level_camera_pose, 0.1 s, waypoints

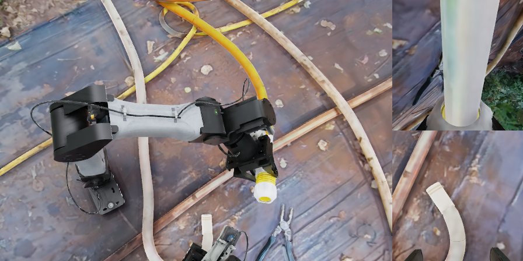R 32 900 -22, 13 88 46, 87 12 -48, 62. L 160 873 153, 57 66 -48, 80 -57 15, 47. Camera 1003, 0 96 29, 100 0 0
R508725245513588546587512452062 L540718288557566452580443515047

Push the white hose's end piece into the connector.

R508726242516590541590504456062 L539720289556568453582445517000
